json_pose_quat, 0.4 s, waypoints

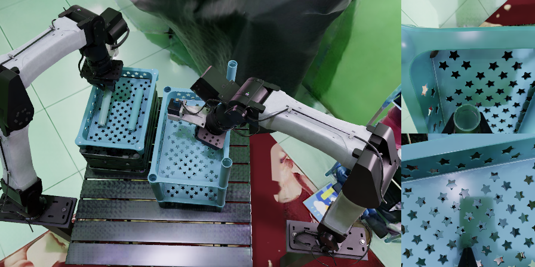R 180 -37 191, 7 44 -90, 99 -16 0, 0. L 333 240 144, -2 1 -100, -1 -100 -1, 21. Camera -223 -80 950, 48 4 -88, 10 -99 1
{"right": {"position": [0.180, -0.037, 0.191], "rotation": [0.147, -0.743, -0.630, -0.173], "gripper": 0.000}, "left": {"position": [0.333, 0.240, 0.144], "rotation": [0.005, -1.000, 0.003, 0.010], "gripper": 0.021}}

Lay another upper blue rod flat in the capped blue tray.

{"right": {"position": [0.171, -0.056, 0.169], "rotation": [0.135, -0.751, -0.630, -0.144]}, "left": {"position": [0.331, 0.241, 0.144], "rotation": [0.002, -1.000, 0.003, 0.016], "gripper": 0.000}}
